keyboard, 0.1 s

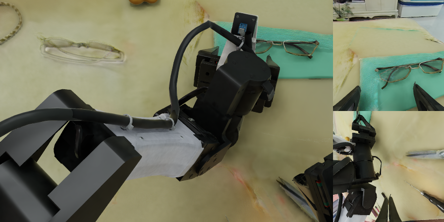R 160 568 239, -38 75 54, 38 66 -65, 0. L 118 672 491, 28 37 89, 96 -4 -29, 75. Camera 700, 0 86 51, 100 0 0

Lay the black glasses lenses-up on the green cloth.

L> a1 r9 s5
